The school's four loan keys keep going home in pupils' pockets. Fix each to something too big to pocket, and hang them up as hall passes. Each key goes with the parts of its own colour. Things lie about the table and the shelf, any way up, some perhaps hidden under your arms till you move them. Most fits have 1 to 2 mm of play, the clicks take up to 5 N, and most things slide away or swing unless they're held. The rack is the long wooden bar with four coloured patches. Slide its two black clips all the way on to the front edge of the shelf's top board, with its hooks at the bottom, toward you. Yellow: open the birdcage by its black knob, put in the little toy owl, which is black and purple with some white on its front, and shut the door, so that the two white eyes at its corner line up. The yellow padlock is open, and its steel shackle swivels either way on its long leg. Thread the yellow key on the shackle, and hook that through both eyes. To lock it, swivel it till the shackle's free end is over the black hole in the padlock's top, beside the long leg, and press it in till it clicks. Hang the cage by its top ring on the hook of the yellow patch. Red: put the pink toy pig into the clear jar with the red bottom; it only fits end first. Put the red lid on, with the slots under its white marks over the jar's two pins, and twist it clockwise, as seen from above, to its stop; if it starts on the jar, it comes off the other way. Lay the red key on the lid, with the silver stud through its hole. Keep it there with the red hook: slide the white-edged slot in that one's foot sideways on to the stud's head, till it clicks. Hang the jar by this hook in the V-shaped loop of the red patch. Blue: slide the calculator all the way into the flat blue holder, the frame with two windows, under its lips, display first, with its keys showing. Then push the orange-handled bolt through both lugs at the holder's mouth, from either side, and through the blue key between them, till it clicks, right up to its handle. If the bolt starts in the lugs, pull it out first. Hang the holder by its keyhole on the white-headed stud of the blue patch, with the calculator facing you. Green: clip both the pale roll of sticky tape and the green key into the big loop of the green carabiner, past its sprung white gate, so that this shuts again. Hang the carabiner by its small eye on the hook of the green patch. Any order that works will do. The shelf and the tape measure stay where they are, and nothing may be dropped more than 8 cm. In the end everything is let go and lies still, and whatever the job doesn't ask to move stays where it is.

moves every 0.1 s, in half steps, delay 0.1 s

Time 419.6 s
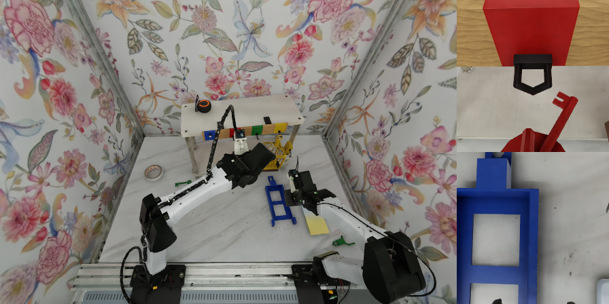C551 R567702352495587550600500509039 L507648371487548587599501514013

L500504529
L498504528
L500506529
L504508522
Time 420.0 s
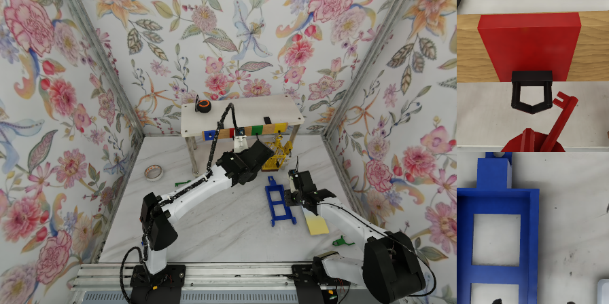C551 R567702352495587550600500509039 L507648374487547588599502514013

L506506521496504495490
L506502521496504495490
L505500525498504496490
L501502524
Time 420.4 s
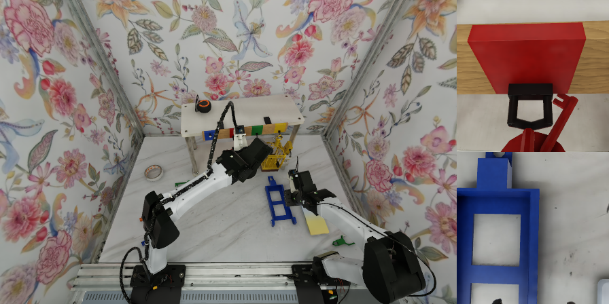C551 R567702352495587550600500509039 L507648377487547587599502514013

L501506520
L504506515498504496490
L508504510498504496490
L509502508497504493490
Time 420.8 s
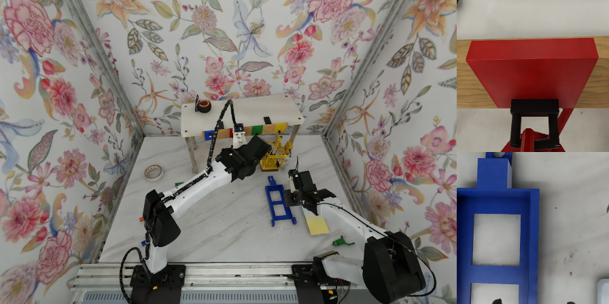C551 R567702352495587550600500509039 L506649379486547587599503515013

L507502507497504493490
L506502506498504496490
L504504505
L502502504
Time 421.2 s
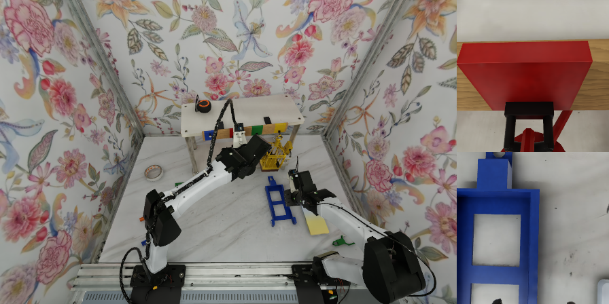C551 R567702352495586550600500509039 L506649379487548587599502514013

L503502502
hold
hold
hold
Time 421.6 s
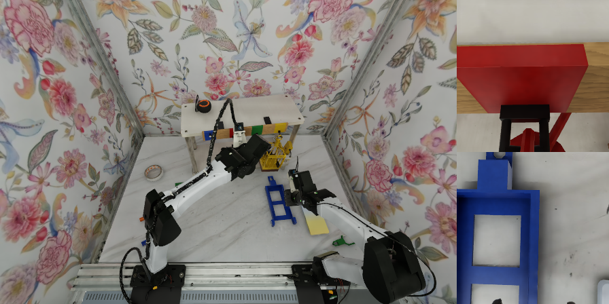C551 R567702352495586550600500509039 L507649379488548587599501513013

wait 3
L496504502
L495504504503498499490
L496504502
L496506499
L494506498
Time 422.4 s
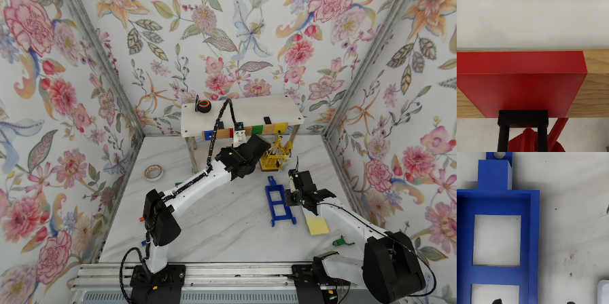C551 R567702352495586550600500509039 L507649380489547587599499513012

L494504498
L494504498
L495500497
L494498498
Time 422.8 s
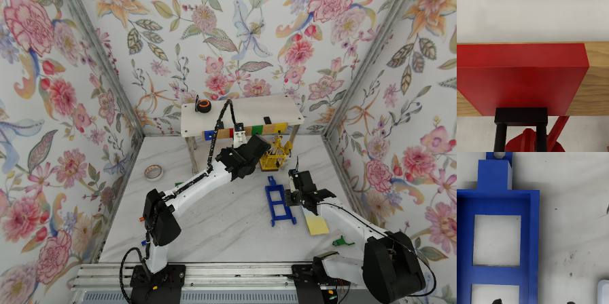C551 R567702352495586550600500509039 L507650380489547587599500513012

L494494498
L495494497
L497492498
L496492499
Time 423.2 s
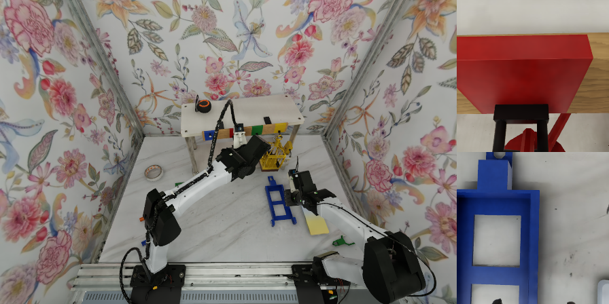C551 R567702352495586550600500509039 L507650380488548587599500513012

L497492498
L497492498
L497492498
L497494498
L497494498
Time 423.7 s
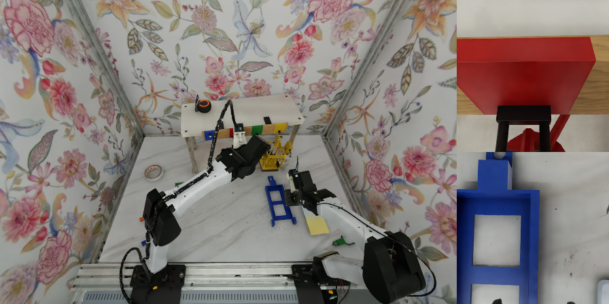C551 R567702352495586550600500509039 L507650380488547587599501514012

L498494499
L498494499
L498496499
hold
hold
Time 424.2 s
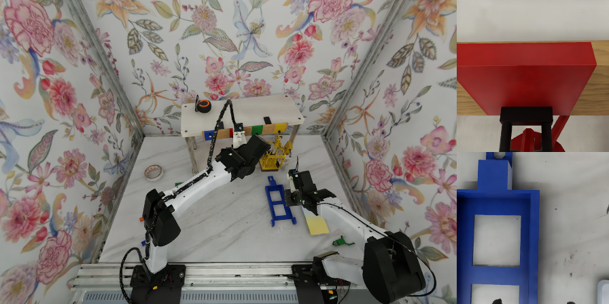C551 R567702352495586550600500509039 L506650380488547587599500514012

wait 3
L502504501
L503508502501500498490
L503514502
L503518502
L503516502
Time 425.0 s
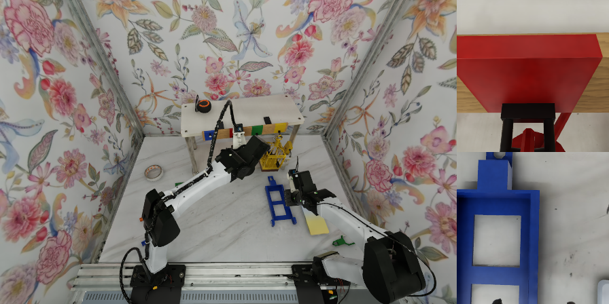C551 R567702352495586550600500509039 L506651380488547587599501514012

L505512503
L504510505
L504510505502500497490
L502514504
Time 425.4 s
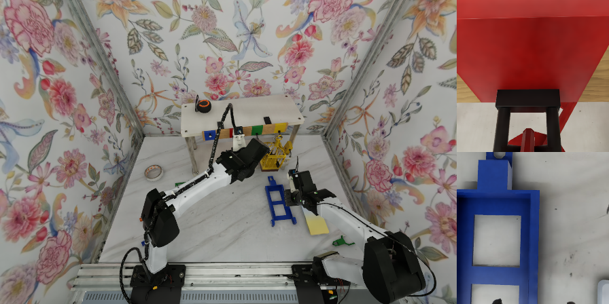C551 R567702352495586550600500509039 L506654380487547587599501514012

L502518504
L502516504
L503514502
L503514502
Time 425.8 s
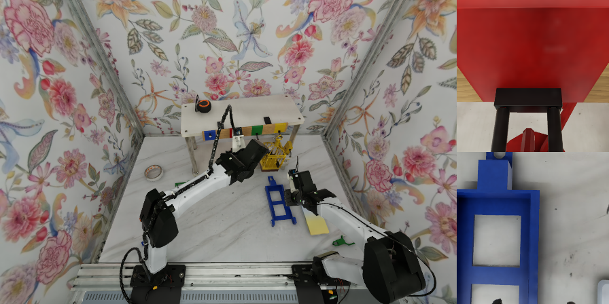C551 R567702352495586550600500509039 L506654380487546588599499514012

L504514501
L504514501
L504512501
L503512499
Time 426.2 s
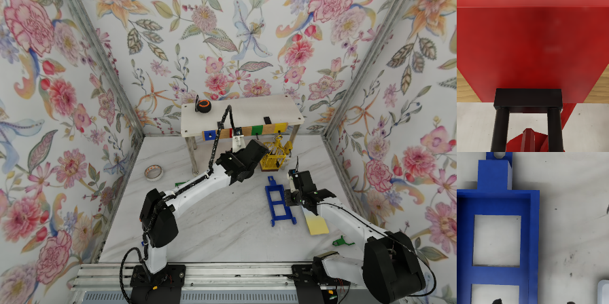C551 R567702352495586550600500509039 L506654381488546588599499514012

L503512499
L503512499
L503512499
L503512499
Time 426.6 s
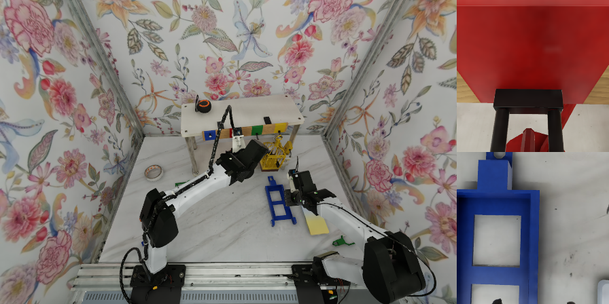C551 R567702352495586550600500509039 L506654381488546588599499514012

L503510499
L503510499
L503510499
L503510499
L503510499
L503510499
L503510499
L503510499
L503510499
L501510498
L501508498
L501508498
L501508498
L501508498
R497512519504498501500 L495512497495500504522
R493526536508498503500 L490516493494496506522
R493546539504498501500 L494504477496498507518
R496564531 L499482466
R498550518 L499472473505496496500
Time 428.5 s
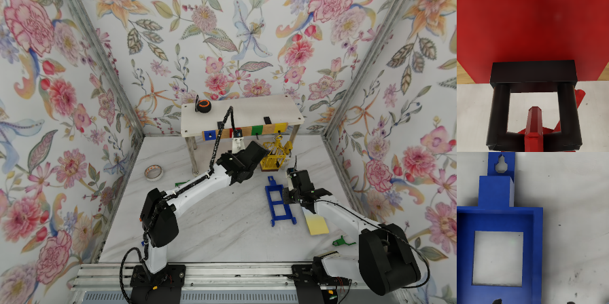C551 R566705357495585552600501509039 L505658379486550586599504513033

R499544516498498499500 L504458469509496494500
R501538517 L498446470511494491500
R502544516497498498500 L497436472514492490500
R502538508495498497500 L494432479515492488500
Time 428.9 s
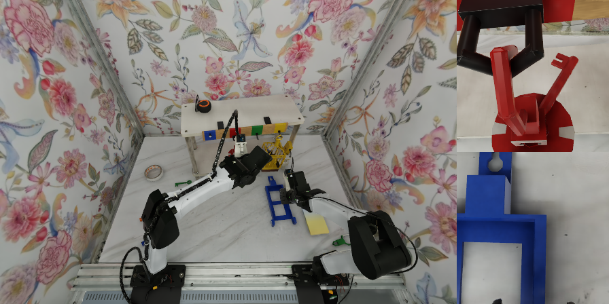C551 R565711359495585552600501509039 L507660374487553584599508511033

R503526502 L492422483519492486500
R504516501 L491418489520490484500
R506512499 L492414487522490486500
R504514498 L493412486523492484500
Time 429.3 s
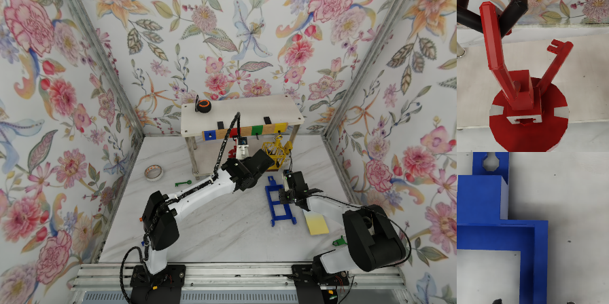C551 R565713360495586551600501509039 L508661371487554583599509510033

R505514496 L493412486523492484500
R505514496 L492412487521492483500
R505510496 L489418491520490484500
R503508495 L489422495519490486500
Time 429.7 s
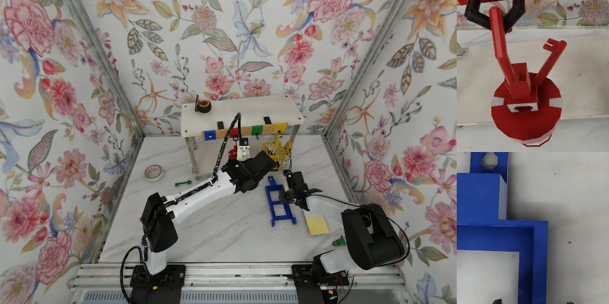C551 R565714360495586551600500510039 L509658368488554583599508509033

R502504497 L488426499520490487500
R502504497 L487430501520490487500
L489432502520492487500
L489432502519492486500
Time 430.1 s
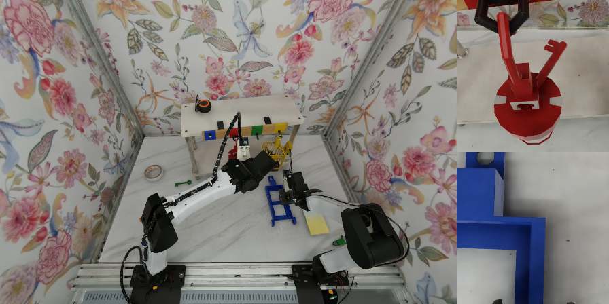C551 R566715360495586550600500510039 L509657367487553584599507510033

L491436503518492488500
L493448503515494488500
L498474503509496494500
hold
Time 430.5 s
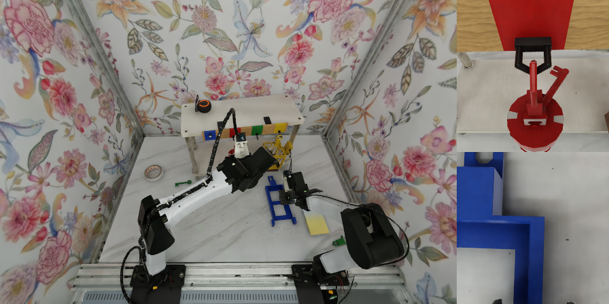C551 R566715360495586550600500510039 L507648368487547587599501514033

L505510503
L506512502
L506512502
L504512501
L504512501
L504512501
L503512502
L503512502
L503512502
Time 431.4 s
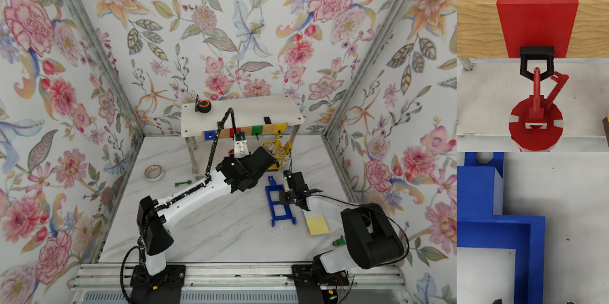C551 R566715360495586550600500510039 L507647368487546588599500515033

L502508501
L500506500
hold
hold
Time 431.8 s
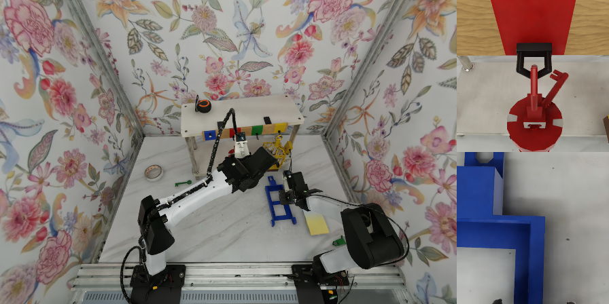C551 R566715360495586550600500510039 L507648368487546588599500515033

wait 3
R500500500500500500461
R500500500500500500461
R500500500500500500483
R498500499500500500492
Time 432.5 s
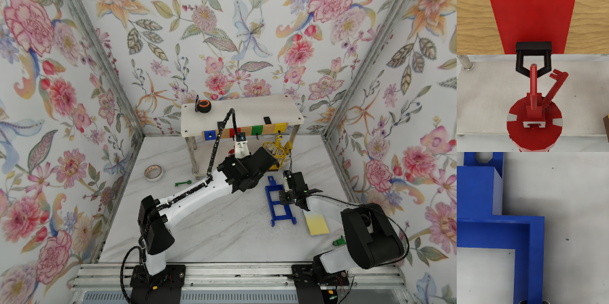C551 R566715360495586550600500510008 L508649368487547588599501514033

R498500499500500500492
R498500499500500500492
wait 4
R509484489494506498492 L466514482487508498500
R517470478489512498492 L431530464474514499500
R521450468491526499492 L395530449467516500500
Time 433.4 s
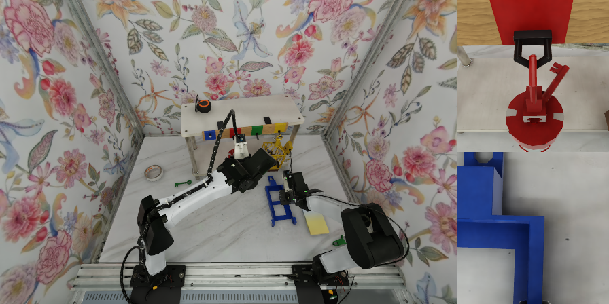C551 R566715360496587550600500509008 L506652366488550586599503512033

R520436466496538499492 L377506450470514495500
R523436458501552498492 L377500450470514495500
R522440449504560498492 L381514448469516499500
R513446448508562498492 L385528445466520501500
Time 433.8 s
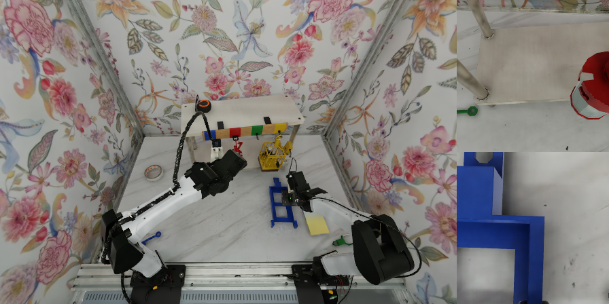C551 R568709353503589546600500493008 L485655359493563578600502508033

R508450455510562499492 L386534444465522503500
R507460478512562501492 L389530443465524503500
R512468501512562501492 L394528442467526502500
R516478527513562499492 L396528440468528501500
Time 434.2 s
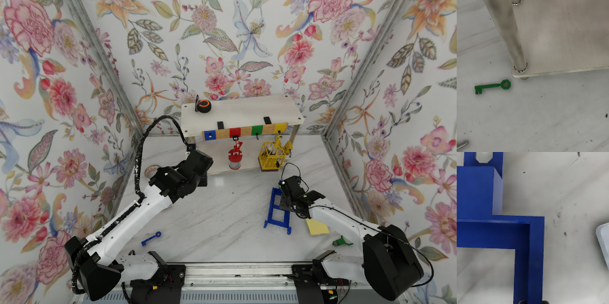C551 R567706346514588545595501469008 L464659352496574567600502503033

R514490540509560497492 L397530441468528501500
R512500554508554496492 L394526446469524499500
R510502564508550496492 L395524449472520498500
R509506566509542497492 L391524451472516498500
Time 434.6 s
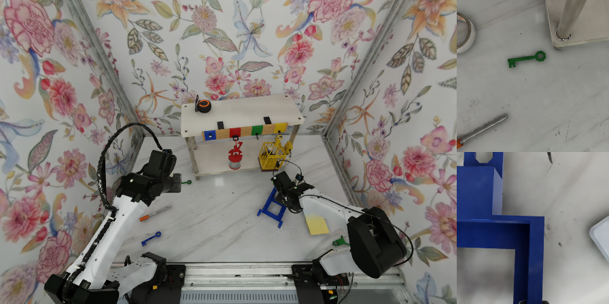C551 R568708351525589539584500446008 L443662345498583556600502501033

R511512563511536495492 L390524453475512498500
R517524540507526493492 L390522453476510496500
R515530524507518493492 L392522457477510494500
R512514518509510494492 L438514471482516495500
